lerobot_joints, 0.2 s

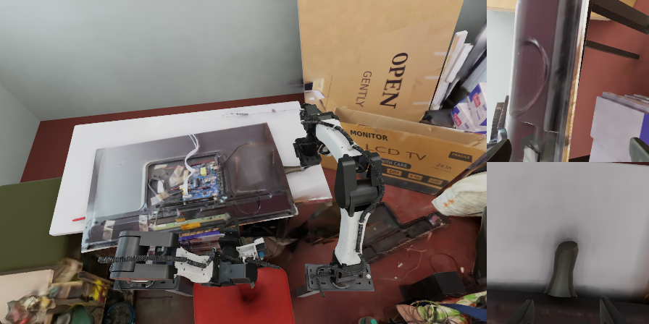R joints 10 121 96 -65 -7 87, 394 -218 67, -1 12 -99, -97 -24 -1, 53. L joints -91 104 33 9 -62 11, 145 15 35, 88 -23 -42, -47 -22 -86, 94. Camera -107 -21 985, 48 2 -88, 1 -100 -2
{"right_j1.pos": 10.3, "right_j2.pos": 120.6, "right_j3.pos": 96.0, "right_j4.pos": -65.1, "right_j5.pos": -6.7, "right_j6.pos": 86.6, "right_grip.pos": 56, "left_j1.pos": -90.8, "left_j2.pos": 104.0, "left_j3.pos": 33.1, "left_j4.pos": 9.0, "left_j5.pos": -61.7, "left_j6.pos": 11.5, "left_grip.pos": 100}

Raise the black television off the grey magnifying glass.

{"right_j1.pos": 10.8, "right_j2.pos": 123.2, "right_j3.pos": 98.6, "right_j4.pos": -65.5, "right_j5.pos": -9.0, "right_j6.pos": 93.2, "right_grip.pos": 55, "left_j1.pos": -87.7, "left_j2.pos": 111.2, "left_j3.pos": 33.0, "left_j4.pos": 26.6, "left_j5.pos": -69.2, "left_j6.pos": 27.1, "left_grip.pos": 100}
